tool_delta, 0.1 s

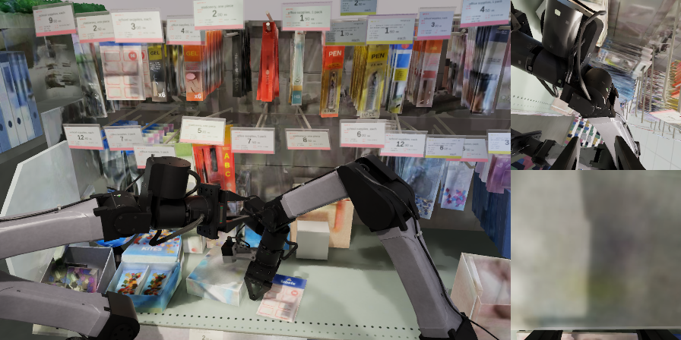R 5 627 755, -26 96 7, 28 0 96, 66. L -25 357 671, 79 24 56, 4 -94 34, 35. Camera 642, 0 38 93, 100 0 0

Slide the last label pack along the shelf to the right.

R474501503500499501499 L502497503502501500501
